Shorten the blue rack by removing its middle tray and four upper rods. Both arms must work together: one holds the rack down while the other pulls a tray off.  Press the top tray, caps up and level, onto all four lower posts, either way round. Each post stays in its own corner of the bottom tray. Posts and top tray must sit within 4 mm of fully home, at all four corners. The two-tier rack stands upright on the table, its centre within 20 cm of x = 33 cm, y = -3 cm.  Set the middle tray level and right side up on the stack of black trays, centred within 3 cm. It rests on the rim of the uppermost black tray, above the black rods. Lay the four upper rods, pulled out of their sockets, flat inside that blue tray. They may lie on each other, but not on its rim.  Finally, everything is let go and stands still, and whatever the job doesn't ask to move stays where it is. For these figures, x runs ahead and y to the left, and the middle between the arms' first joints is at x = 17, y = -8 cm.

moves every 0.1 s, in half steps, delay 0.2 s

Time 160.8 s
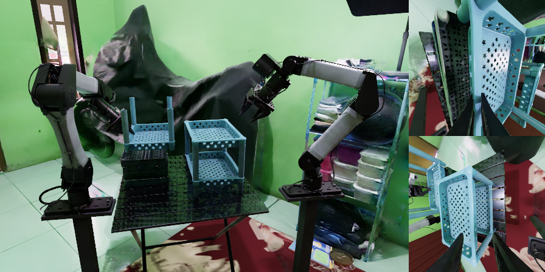C518 R540565502443578526582555513050 L428586519559575531576436510012

R492496496500496507500
R492496496500496507500
R492496496500496507500
R492494496500496507500
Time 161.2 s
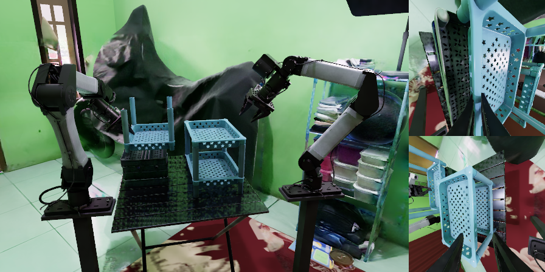C518 R540565502443578526582556514050 L428586519559575531576436510012

R492494496500496507500
R492494496500496507500
R492496496500496507500
R492496496500496507500
R493496497500496507500
R495496496500498507500
R495496496502498506500
R495498496502498506500
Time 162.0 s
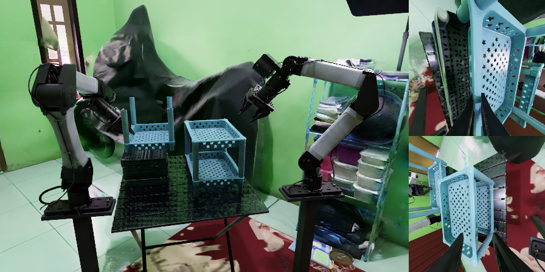C518 R540564502442578525581556514050 L428586519559575531576436510012

R496498498502498506500
R496498498
R495498496
R495498496
